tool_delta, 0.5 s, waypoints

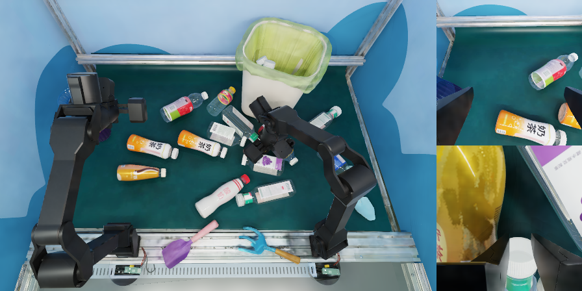R 187 820 423, 4 99 16, -74 14 -65, 20. L -269 582 429, 0 65 76, 100 0 0, 86. Camera 863, 2 89 46, 100 -2 0

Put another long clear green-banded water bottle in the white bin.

R501500510500500500511 L500500500500500500500
